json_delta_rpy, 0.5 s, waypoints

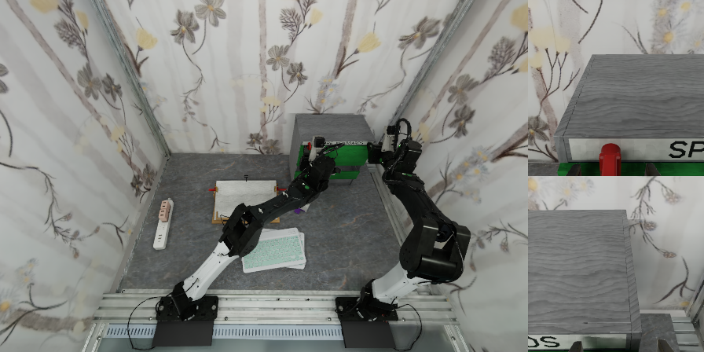R 521 -386 301, 97 3 -25, 3 -100 0, 41. L 509 -131 288, 100 3 -1, 3 -100 -1, 37. Camera -107 61 878, 63 -1 -78, 0 -100 2

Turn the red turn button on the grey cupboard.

{"right": {"rotation": {"roll": 0.0, "pitch": 0.0, "yaw": 0.1}, "grip": 0.43}, "left": {"position": {"x": 0.0, "y": -0.1, "z": 5.2}, "rotation": {"roll": -0.5, "pitch": -0.4, "yaw": -0.1}, "grip": 0.33}}
